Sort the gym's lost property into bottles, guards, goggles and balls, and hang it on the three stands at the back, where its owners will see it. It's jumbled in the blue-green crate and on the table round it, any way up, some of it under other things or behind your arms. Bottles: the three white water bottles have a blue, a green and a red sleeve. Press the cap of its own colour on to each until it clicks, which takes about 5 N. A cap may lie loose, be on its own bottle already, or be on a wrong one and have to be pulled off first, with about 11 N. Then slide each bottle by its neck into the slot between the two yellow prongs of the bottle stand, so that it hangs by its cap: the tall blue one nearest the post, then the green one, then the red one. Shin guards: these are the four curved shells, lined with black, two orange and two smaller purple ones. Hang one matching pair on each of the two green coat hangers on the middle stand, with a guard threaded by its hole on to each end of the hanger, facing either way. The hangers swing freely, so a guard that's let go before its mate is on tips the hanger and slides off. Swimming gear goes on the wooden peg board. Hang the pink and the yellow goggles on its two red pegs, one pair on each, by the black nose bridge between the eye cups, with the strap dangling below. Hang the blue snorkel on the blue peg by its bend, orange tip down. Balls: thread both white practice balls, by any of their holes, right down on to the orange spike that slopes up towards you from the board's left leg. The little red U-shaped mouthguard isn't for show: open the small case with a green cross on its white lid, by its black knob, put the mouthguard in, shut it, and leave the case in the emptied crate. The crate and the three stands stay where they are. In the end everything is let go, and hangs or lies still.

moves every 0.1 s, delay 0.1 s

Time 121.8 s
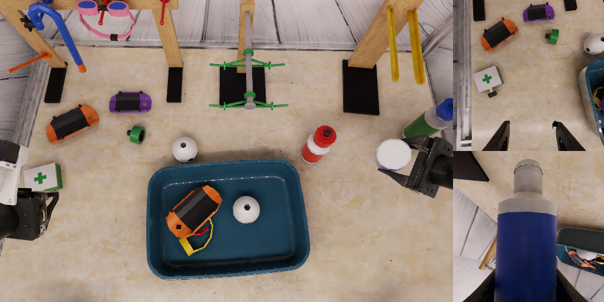C570 R582646298449570549467536413058 L418633276505584554599501489051

R510517486498489474490
R511518487498488473490
R513520487497488473490
R514524486496488474490
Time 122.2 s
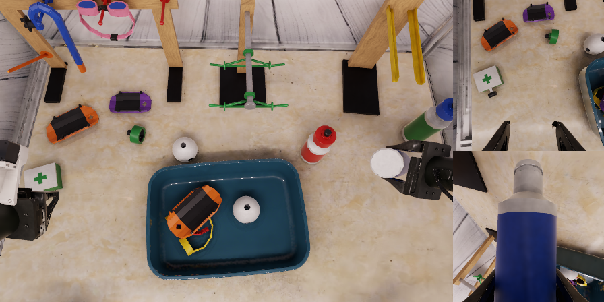C570 R584649295462582543486541410058 L418633276505584554599501489051

R516527485495488474490
R517528485495488474490
R518526488496488473490
R519523491497488473490
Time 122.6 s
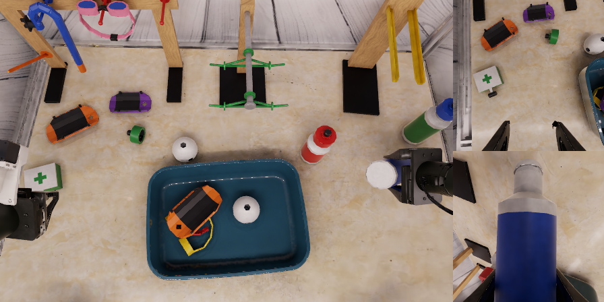C570 R587656292477591535506538407058 L418633276505584554599501489051

R520520493498487473490
R522518495498487472490
R523516496498487472490
R523514497498488472490
